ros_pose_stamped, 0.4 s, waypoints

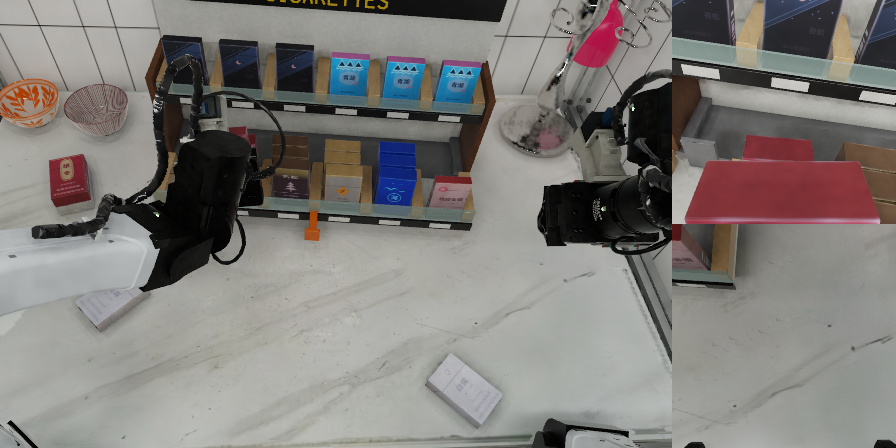R 264 -333 222, 50 -2 -87, -2 -100 1, 70. L 404 98 193, 94 -3 -35, 0 -99 11, 49. Camera -120 3 742, 59 -7 -80, -5 -100 5
right_pose: {position: {x: 0.2640, y: -0.3327, z: 0.2216}, orientation: {x: 0.966, y: -0.007, z: 0.257, w: 0.007}}
right_gripper: {position: 0.0696}
left_pose: {position: {x: 0.4042, y: 0.0980, z: 0.1933}, orientation: {x: 0.822, y: 0.031, z: 0.567, w: 0.043}}
left_gripper: {position: 0.0491}

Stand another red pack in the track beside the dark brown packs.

right_pose: {position: {x: 0.2639, y: -0.3327, z: 0.2217}, orientation: {x: 0.966, y: -0.007, z: 0.258, w: 0.007}}
right_gripper: {position: 0.0697}
left_pose: {position: {x: 0.4379, y: 0.0991, z: 0.2065}, orientation: {x: 0.680, y: 0.003, z: 0.729, w: 0.078}}
left_gripper: {position: 0.0389}
